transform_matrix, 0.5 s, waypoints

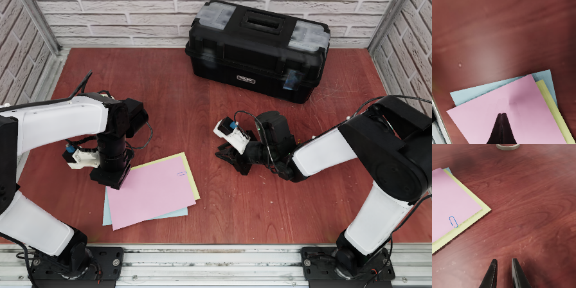R 279 -24 38, 34 77 -53, 91 -42 -2, 19. L 181 246 41, -19 20 -96, 96 -18 -23, 0. Camera -118 -6 707, 53 0 -85, 0 -100 0
right matrix: 0.240 0.908 0.342 0.279 0.476 -0.418 0.774 -0.024 0.846 -0.023 -0.533 0.038; gripper: 0.019
left matrix: 0.222 0.957 -0.188 0.181 0.962 -0.184 0.200 0.246 0.157 -0.225 -0.962 0.041; gripper: 0.000

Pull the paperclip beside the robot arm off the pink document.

right matrix: -0.097 0.969 -0.227 0.231 0.468 0.246 0.849 0.056 0.878 -0.024 -0.477 0.035; gripper: 0.021
left matrix: 0.221 0.957 -0.187 0.181 0.963 -0.184 0.199 0.246 0.157 -0.224 -0.962 0.041
